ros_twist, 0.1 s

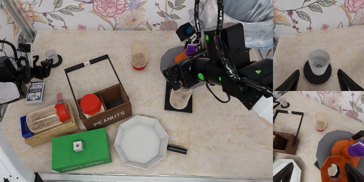R 355 -106 260, 63 42 -66, 55 -83 -1, 93. L 536 432 63, 92 -25 -31, -27 -96 0, 70. Camera 3 -1 710, 51 3 -86, 3 -100 -2

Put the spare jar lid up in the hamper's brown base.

right_twist: {linear: {x: 0.042, y: 0.125, z: -0.017}, angular: {x: -0.01, y: -0.02, z: -0.31}}
right_gripper: {position: 0.094}
left_twist: {linear: {x: 0.000, y: 0.000, z: 0.000}, angular: {x: 0.00, y: 0.00, z: 0.00}}
left_gripper: {position: 0.070}
